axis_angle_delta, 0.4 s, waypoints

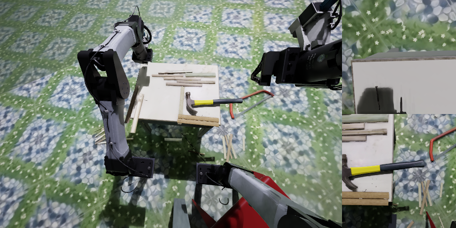R 277 -241 304, 45 1 -89, 1 -100 0, 92. L 559 209 45, 32 0 -95, -3 -100 -2, 1. Camera 60 -3 560, 34 7 -94, 9 -99 -4

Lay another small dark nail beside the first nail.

right position: 0.0 0.0 0.0
left position: -0.4 0.7 -3.2; rotation: -0.13 0.71 0.69 5.1; gripper: 0.0
